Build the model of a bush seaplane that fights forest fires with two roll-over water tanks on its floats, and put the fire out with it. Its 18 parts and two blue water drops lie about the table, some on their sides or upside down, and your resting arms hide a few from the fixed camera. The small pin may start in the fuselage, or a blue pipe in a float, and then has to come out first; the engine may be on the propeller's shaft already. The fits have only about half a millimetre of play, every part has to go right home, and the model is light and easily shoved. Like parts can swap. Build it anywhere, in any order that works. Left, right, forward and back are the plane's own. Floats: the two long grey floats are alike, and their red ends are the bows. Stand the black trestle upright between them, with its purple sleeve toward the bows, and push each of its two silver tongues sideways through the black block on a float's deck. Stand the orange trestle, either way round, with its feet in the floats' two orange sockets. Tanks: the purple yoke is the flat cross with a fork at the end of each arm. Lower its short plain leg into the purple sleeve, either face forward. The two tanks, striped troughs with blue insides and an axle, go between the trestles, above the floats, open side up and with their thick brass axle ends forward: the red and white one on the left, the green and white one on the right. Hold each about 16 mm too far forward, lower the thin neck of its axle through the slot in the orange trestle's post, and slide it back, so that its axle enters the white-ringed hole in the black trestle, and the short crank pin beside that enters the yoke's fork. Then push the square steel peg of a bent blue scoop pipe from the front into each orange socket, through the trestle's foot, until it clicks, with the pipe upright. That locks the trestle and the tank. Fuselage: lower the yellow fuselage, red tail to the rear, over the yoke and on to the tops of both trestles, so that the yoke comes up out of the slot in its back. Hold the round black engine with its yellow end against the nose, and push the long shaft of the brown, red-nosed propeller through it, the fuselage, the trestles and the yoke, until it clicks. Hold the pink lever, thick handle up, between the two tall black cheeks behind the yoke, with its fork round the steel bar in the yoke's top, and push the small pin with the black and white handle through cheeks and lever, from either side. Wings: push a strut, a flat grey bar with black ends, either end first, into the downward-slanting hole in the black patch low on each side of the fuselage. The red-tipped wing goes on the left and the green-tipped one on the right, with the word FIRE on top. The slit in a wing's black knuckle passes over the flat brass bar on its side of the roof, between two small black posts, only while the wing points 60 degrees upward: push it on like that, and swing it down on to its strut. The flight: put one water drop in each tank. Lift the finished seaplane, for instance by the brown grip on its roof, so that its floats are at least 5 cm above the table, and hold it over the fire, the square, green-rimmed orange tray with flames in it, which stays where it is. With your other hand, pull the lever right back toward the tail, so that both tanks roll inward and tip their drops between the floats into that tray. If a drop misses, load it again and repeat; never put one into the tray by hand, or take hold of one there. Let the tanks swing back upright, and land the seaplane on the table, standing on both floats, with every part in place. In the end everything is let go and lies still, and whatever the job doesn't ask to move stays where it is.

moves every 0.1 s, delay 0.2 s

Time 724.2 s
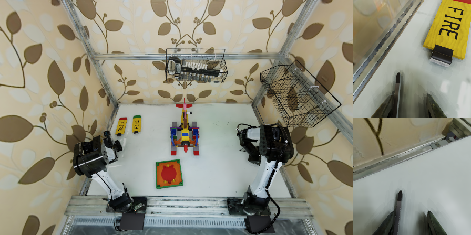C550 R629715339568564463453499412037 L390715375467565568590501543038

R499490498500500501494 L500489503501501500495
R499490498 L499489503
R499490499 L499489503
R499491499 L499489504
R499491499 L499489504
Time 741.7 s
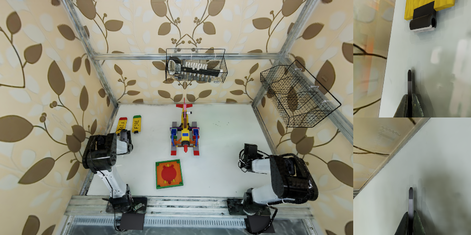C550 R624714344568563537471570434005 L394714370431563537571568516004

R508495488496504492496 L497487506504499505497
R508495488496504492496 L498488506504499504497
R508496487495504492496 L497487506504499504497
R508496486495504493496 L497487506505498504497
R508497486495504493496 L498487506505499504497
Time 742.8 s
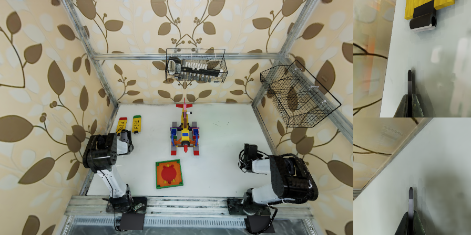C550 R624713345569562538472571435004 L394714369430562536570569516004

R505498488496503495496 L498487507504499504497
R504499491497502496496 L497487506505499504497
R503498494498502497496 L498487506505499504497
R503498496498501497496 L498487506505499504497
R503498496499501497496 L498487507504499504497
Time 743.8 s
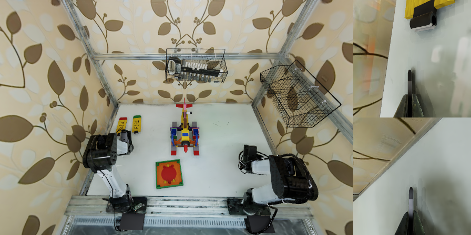C550 R625713342573560534474570433004 L394714369430562536570570516004

R503496498 L497487507505499503497
R503496499 L497487507505499503497
R503496498 L498487507505499503497
R503497498499502498514 L499488507504499503514
R503497498499502498512 L499488507504499503513
R501496495498502498509 L501487505504499503510
R499495494498502498500 L505488505503500501500
R496491491497502498500 L509485503504500500500
R493488489497503498500 L513482501504501499500
R494487489492504499506 L513478502508501495506
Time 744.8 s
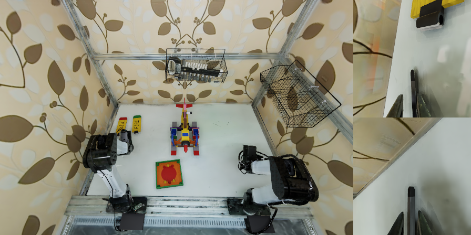C550 R624713341573560533474568432015 L393713369428560535568571517016

R495487490488504499506 L511475504512501491506
R499488491482505499507 L507474507518501486507
R501490490477505499500 L504472511522502483500
R503491490473505498506 L499471513525501481506
R503493489470505498505 L498470516526502480505
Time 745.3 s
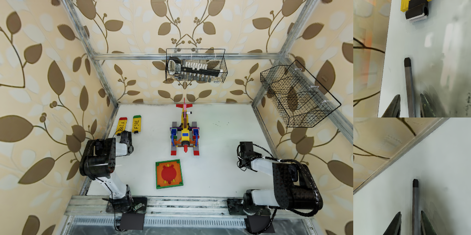C550 R621707342572564526473560425024 L398712364438568538577561516025

R502494487469504498506 L500469518527503480506
R503492487470504498500 L501468519528504481500
R503493486469504498500 L501467521528504481500
R503493487469504498500 L500466522529504482500
R503495488470504498505 L497466523530503483505
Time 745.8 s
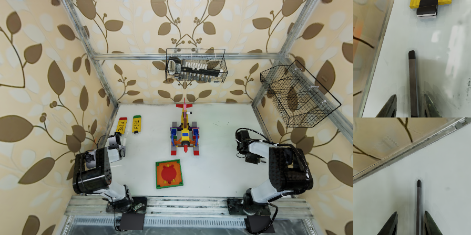C550 R621705344572570502470534411031 L397712361458576549591533525032

R503495488470504498505 L496466522530503484505
R505498489475503498500 L494468524528503488500
R506500489479503498500 L492468526526502492500
R506499488485503498500 L493468526522502498500
R506500489489502498500 L493473525517502502500
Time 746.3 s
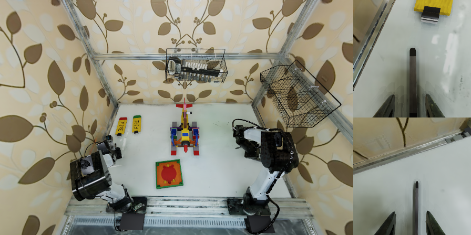C550 R621706346571568483468510406035 L396712360475575561595507531037

R507500490492502498500 L492476523514501504500
R508502491494502498500 L489479522513500505500
R507502492494501498500 L488477521513499506500
R507502492495501498500 L488477520512499506500
R506503492495501498500 L489477520512499506500
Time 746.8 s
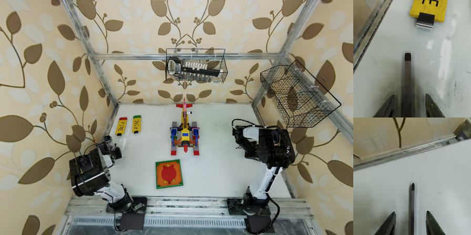C550 R622707345571566477466503406035 L397714362481573566596499529037

R506502492495501498500 L489476519511500506500
R505502491494500498500 L490475519511500506500
R505501492494500498500 L490473519512500507500
R505501491494500498500 L489473519512499507500
R505500491494500498500 L489473519512499507500
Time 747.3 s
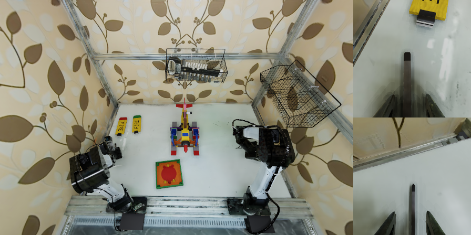C550 R623708345571567477466504406035 L397715362481573566596498529037

R505500491494500498500 L489473518511499507500
R504500491494500498500 L490474518511499506500
R504500491494500498500 L490474517511499506500
R504500491494500498500 L490474517511499506500
R504500491494500498500 L490474518511500507500
R504500491494500498500 L490474517511500507500
R504499492495500498500 L490474518511500507500
R503498493496500499500 L490474517511500507500
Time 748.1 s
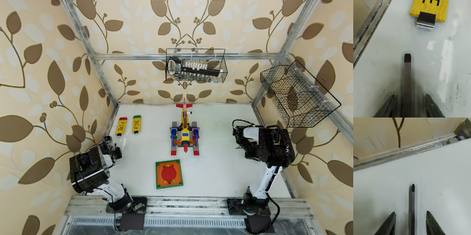C550 R623708345571566476466503406035 L397714363481573566596498529037

R502498495497500499500 L490474518511500507500
R501498496 L490474518511500507500
R501498496 L490474518510500506500
R501498496 L490474517510500506500
R501498496 L490474517511500507500
R501498496 L490474517510499507500
R501498496 L490474517510499507500
R501498497 L490474517510499507500
R501498497 L489474517510499507500
R501499497 L489474517511499507500
R500499498 L489474517510499506500
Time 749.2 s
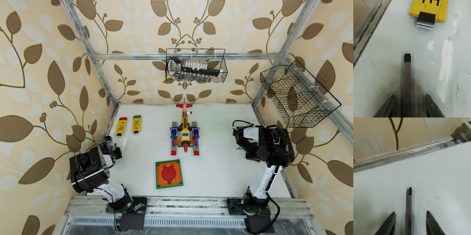C550 R624708343572565474465501406035 L397714363481572566596498529037

R500499498 L490475516510499506500
R500499498 L491476516509499506500
R500499498 L491476516509500506500
R500499498 L490476515509499506500
L490476515509499506500
L491476516509500506500
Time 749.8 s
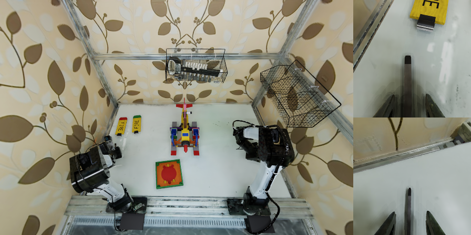C550 R624708343572565474465500406035 L397714363481572567596498529037

L491476515509500506500
L491476515509500506500
L491476515509500506500
L491476516509500506500
L491476516509500506500
L491477515509500506500
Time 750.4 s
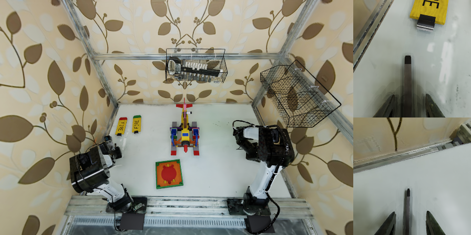C550 R624708343572564473466499406035 L397714363481572567596498529037

L491478514508500505500
L492478514508500505500
L492479513508500505500
L492479513508500505500
L500500500500500500500
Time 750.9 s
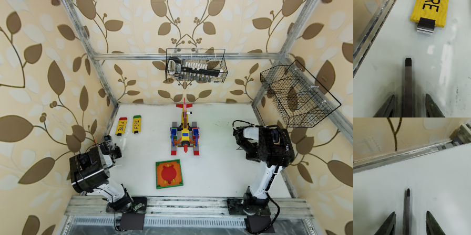C550 R624708343572564473466499406035 L396713364480571568596499529037

hold
hold
L499498501
L499497502
L499497502
L499497503
L498497503
L498497503
L498497503
L498496503
L498496503
L498496503
L498496503
L498496503
L498496503
L498496503
L498496503
L498496503
L498497503
L499497503
L499497502
L500499501
L500500500500500500500
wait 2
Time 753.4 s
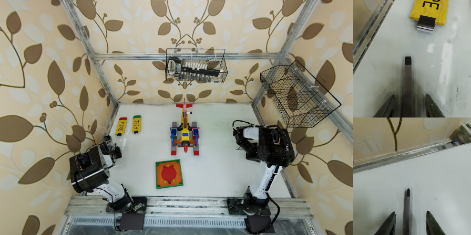C550 R624708343572564473466499406035 L397714364480571567596498529037

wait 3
L500497502501500501500
L499494504502500501500
L498491506503500502500
L497489508504500503500
L497489508504500503500
L495486509505500503500
L494484510506500504500
L494484511506500504500
L495482512507500504500
L494481513507500505500
L495482512507500504500
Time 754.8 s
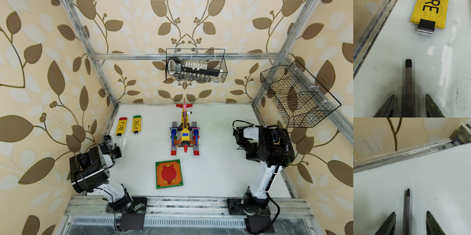C550 R624708343572564473466499406035 L396713364480570568596499529037

L495484510506500504500
L496486508505499503500
L497487508504500503500
L497488507504500503500
L496488507504499503500
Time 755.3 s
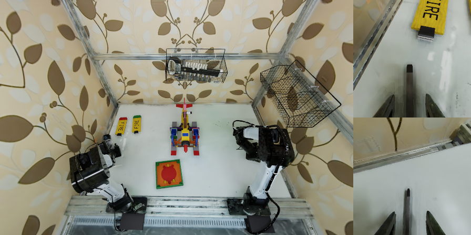C550 R624708343572564473466499406035 L395711366479568570596499529037

L496488507504499503500
L496488507504499503500
L496488507504499503500
L496488506504499503500
L496490506503499502500
L497493504
L498496503
L499497502
L499497501
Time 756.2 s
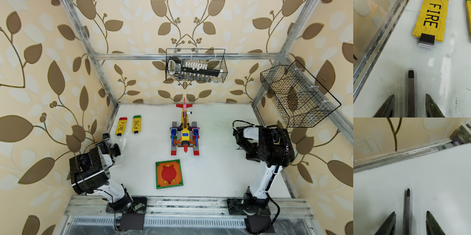C550 R624708343572564473466499406035 L395709367477566572595500530037

L499498501
L500498501
L500498501
L500498501
L500498501
L499498501
L499498501
L499498501
hold
R500502502501500503500 L499500502501500501500
R499505503502499507500 L499501504502500501500
R499507504504499514500 L498507506
R498509505507499520500 L499514506
R498506508510499522500 L499520505
R497505510511498521500 L499518504
R495505511509498517500 L499512504
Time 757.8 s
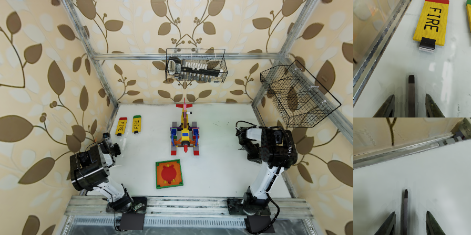C550 R625711341563573474465497407036 L394711369477564573595501530037

R494506510507498513500 L500509503
R495506509506498510500 L501509502500500499500
R496505507506499507500 L501509500
R497505506505500504500 L501509499
R497504507505500503500 L501507499
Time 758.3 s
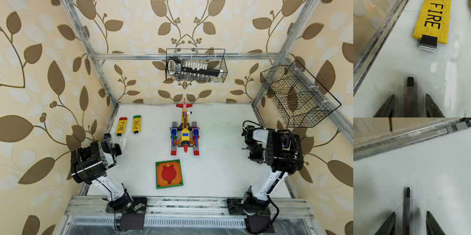C550 R625713342553582477465497406036 L394713370476564574595500530037

R497503508505500503500 L501507499
R497504507504500503500 L501507498
R497504506503500503500 L501507498
R497504505503500503500 L501508498
R497504504502500503500 L501507498
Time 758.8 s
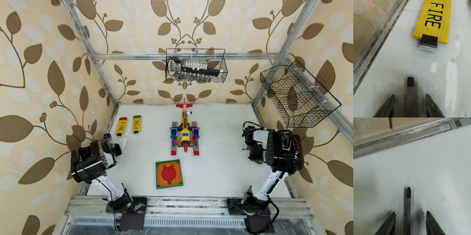C550 R625714343553582479465499406036 L394713370476563574595500530037

R497504503502500503500 L501508498
R497504503502500503500 L501508498
R497504503502500503500 L501508498
R497503504502499503500 L501508498
R497503504502500503500 L501507498
R497503504502500503500 L501506498
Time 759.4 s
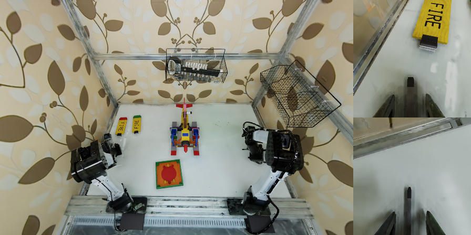C550 R625715343553582479465499406036 L394714370476563574595500530037

R497503504502500503500 L501503499
R497503504502500503500 L501503499
R497503504502500503500 L501503499
R497503504502500503500 L501503499
R497503503502500503500 L501502499
R498502503 L501502499
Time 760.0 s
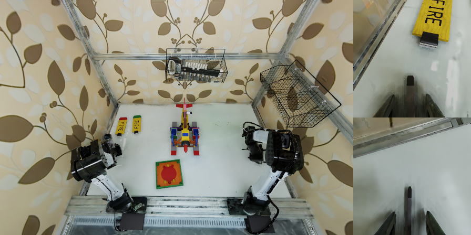C550 R625715343552583480465499406036 L394715370477564573595500530037

R499501502 L502502499
L502502499
L501502499
L501502499
R500500500500500500464 L501502499
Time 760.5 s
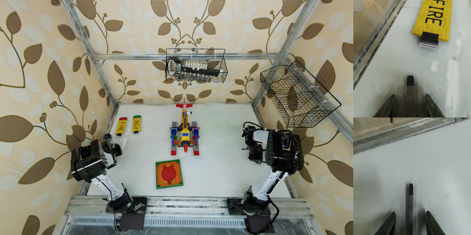C550 R625715344551584481465500406036 L394715370477564573595500530037

R500500500500500500464 L501502499
R499498499500500500485 L501502499
R500496500 L501502499
R499493503504499499500 L501503499
R499490506509498497500 L501503499
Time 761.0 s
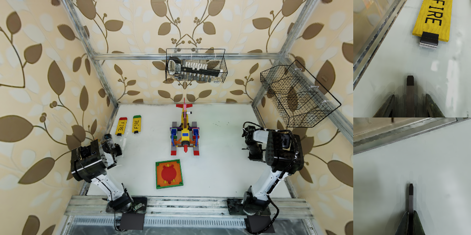C550 R625715344551584481465500406004 L394715370477564573595500530037

R499489510516498495496 L501503499
R500487513523498493496 L501502499
R501486518528497491496 L501502499
R501485520530497490496 L501502499
R503484523531497488496 L501502499
R504483524532498487496 L501502499
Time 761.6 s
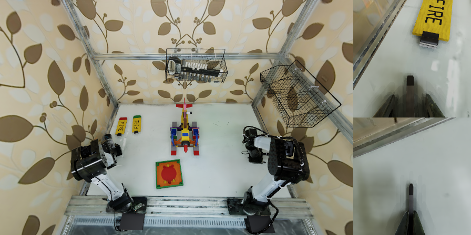C550 R623715343555584500467521408004 L394715370477564573595500530037

R505483525533498487496 L501502499
R505482525534499487496 L501502498
R505483524533499488496 L501502498
R503485523532499489496 L501502498
R502488519526499491496 L501502499
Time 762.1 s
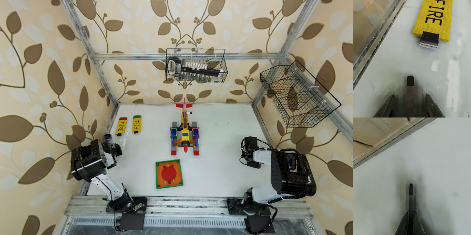C550 R623715344562575523473548416004 L394715370477564573595500530037

R500491515520499493496 L501502499
R500492514515499495496 L502502499
R500495510510499497496 L502502499
R499498507506499498496 L501502498
R499499505504499499496 L501502498
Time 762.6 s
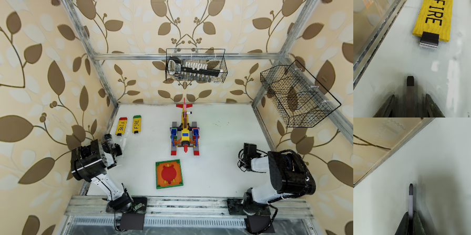C550 R624715347568562539479567429004 L394715370477564573595500530037

R499501504 L501502498
R498501502 L502502499
R498502502500498500496 L502502499
R497502501 L502502499
R497502501 L501502498
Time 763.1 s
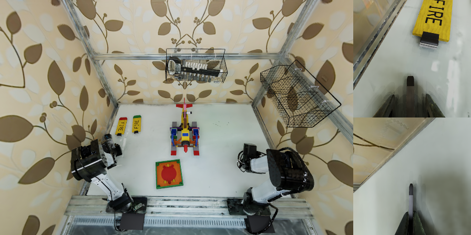C550 R624715348569560541479570432004 L394715370477564573595500530037

R497502501 L501502498
R497502501 L501502498
R497502501 L502502499
R497502500 L502502499
R497502500 L502502499
R497502500 L501502498
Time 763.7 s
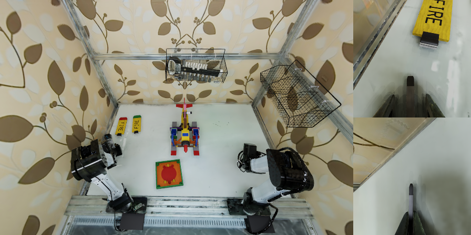C550 R624715348569560541480570432004 L394715370477564573595500530037

R498502500 L501502498
R498502500 L501502498
R498502500 L502502499
R498502500 L502502499
R498502500 L502502499
R498502500500500500514 L501503498499500499464
R498502499500500500512 L501503498499500499464
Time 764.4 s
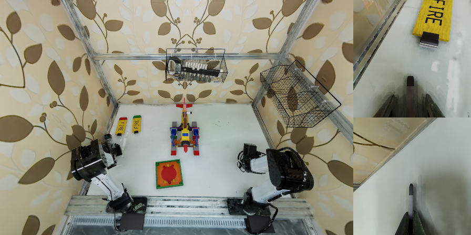C550 R624715348569560541480570432004 L394715370477564573595500530037

R497502498499500501510 L502502496498500499485
R496504494497500502500 L504500495497500498492
R493504491496500502500 L506492496495502498492
R492501489496500502500 L507484497494503498492
R490499485494501502500 L513478507493509500492
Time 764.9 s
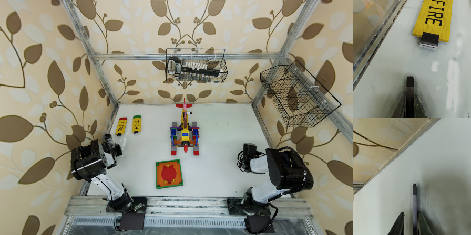C550 R624714349570558543481572433015 L394715370477564573595500530009

R491497482492502501500 L518476516493514502492
R494494483487504500507 L527483523491520503492
R498490485483506498506 L533490525489524504492
R502486489479507497507 L537493524488526504492
R505483490476508495505 L539496523488527504492
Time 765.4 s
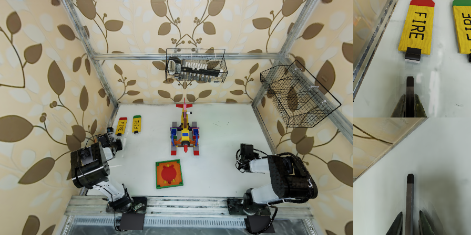C550 R619714347566564539482565426019 L399707377485568572598503518009

R508479492476508493507 L541499518487527504492
R509479491474508492500 L542500515487527504492
R509483488481507492500 L531501507490520502492
R510482489481507492500 L531499505491520502492
R510480490480507492500 L535498505490521503492
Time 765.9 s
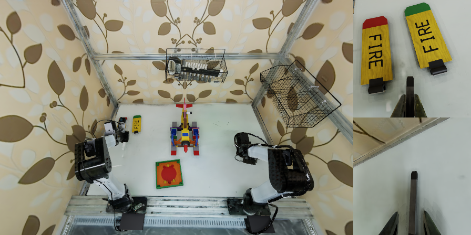C550 R618710348567572516479539410029 L414702390504575566598510483009

R509480495485506492500 L528497505492517502492
R509479497485505491505 L534494506493520502492
R509480494482505491505 L536495503492522502492
R509481497486504491500 L529497501493518502492
R509481499486504491500 L534494500493520502492
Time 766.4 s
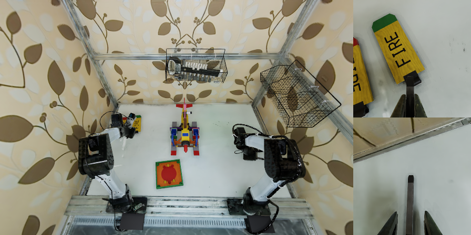C550 R618708347568573498476520405032 L424700394513580559593511464009

R509481498484503491500 L538493498492522502492
R509482500487503491500 L531494498493518501492
R510484500490502491500 L535492497493520501492
R511484499492502492500 L538492493492521501492
R511485501495501492500 L531494493493518501492
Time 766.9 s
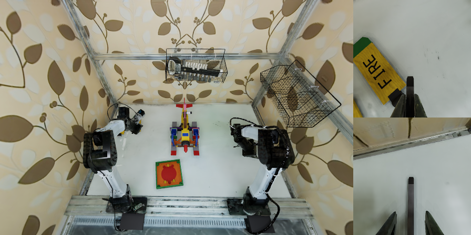C550 R618707349569570483473503404033 L436697397523583551582512444009

R511487502498501492500 L536491491493520501492
R512489500500501492500 L538491488492522501492
R512489501501501492500 L531493489493518501492
R512491501501501493500 L536491486493520500492
R513493501501501493500 L538491482492522500492
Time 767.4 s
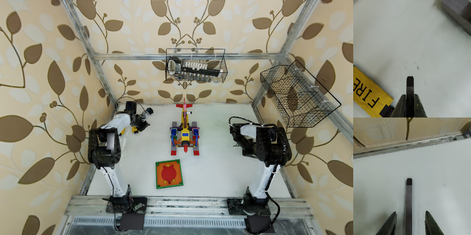C550 R619708349569569478473497404033 L449693399530586541567511427009

R513493502501501493500 L531492485493519500492
R513494501501501493500 L535490482493520500492
R513494501501500493500 L536489478492522500492
R512494501501500493500 L530490480493519500492
R512494500501500493500 L533489477493520500492
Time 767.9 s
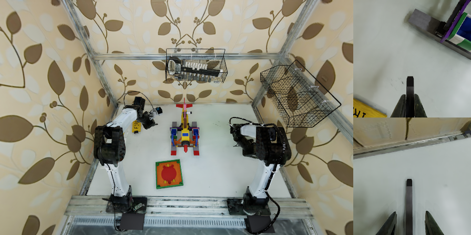C550 R620709349569569478472498404033 L462689397536589529547509412009

R512495500500500493500 L534489472492521500492
R512494500500500493500 L529490476492519500492
R512493500500500493500 L532488473492520499492
R512492500500500492500 L533487469492521499492
R512491499500499492500 L527489471492518499492
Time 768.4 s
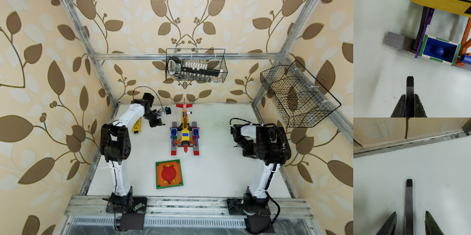C550 R620710349569569478471498404033 L475684393540590517525507404009

R512491499500500493500 L527489471492518499492
R511490500500500493500 L523491472492517499492
R511489501501500493500 L521491473493515499492
R510489501501500493500 L516493476493512499492
R510489501501500493500 L515494479494510499492
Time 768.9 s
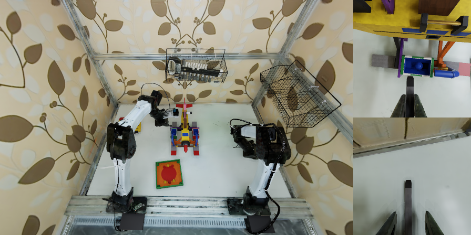C550 R620711348569568477471497404033 L485680388542590507507505400009

R510489501500499493500 L513496483495508499492
R510489501500500493500 L512497484495507498492
R510489501500500493500 L509497486495505498492
R510489501500500493500 L508498489496504498492
R510489501501500493500 L509499490496503498492
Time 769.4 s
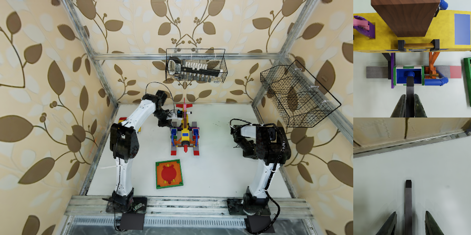C550 R620711348569568478471497404033 L491679384542591502498503400009

R510489501501500493500 L508500490496502499492
R509490501501500494500 L509500491496502499492
R509490501501500494500 L509500492496502498492
R508491501501500495500 L507500493496501498492
R508491501501500495500 L506500493496501498492
